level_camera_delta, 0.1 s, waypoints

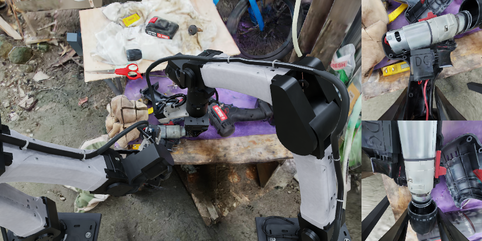R 39 649 416, -4 100 1, -2 -1 100, 45. L -83 680 317, 17 78 60, 96 2 -29, 43. Camera 703, 0 83 56, 100 0 0

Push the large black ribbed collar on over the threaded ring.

R497513497497500506455 L501499501500501500457
